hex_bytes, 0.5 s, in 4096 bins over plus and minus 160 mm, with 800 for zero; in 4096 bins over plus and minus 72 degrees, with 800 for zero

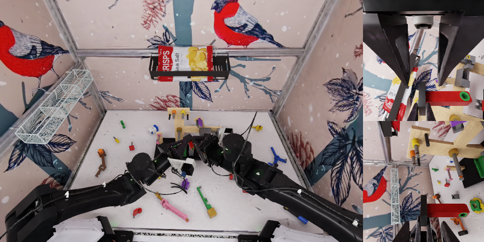R 42 511 388, -63 28 72, 26 96 -14, 35. L 0 523 393, 71 -10 70, 27 95 -14, 8. Camera 802, -1 72 70, 100 2 0

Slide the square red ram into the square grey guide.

7FF81888D7F37F77FCA04800800800800800800FFF
